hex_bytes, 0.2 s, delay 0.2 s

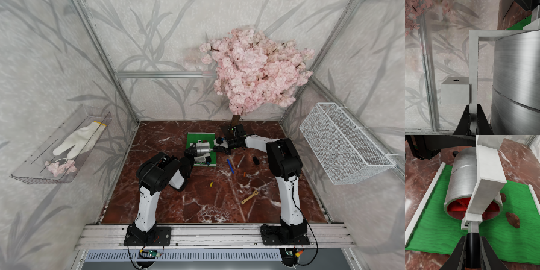R 78 740 500, -86 51 5, -8 -22 97, 15. L -51 683 486, 23 0 97, 0 100 0, 8. Camera 797, 0 77 64, 100 0 0

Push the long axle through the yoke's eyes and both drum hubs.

7FC7FF8027A680176CFFF800800800800800800FFF
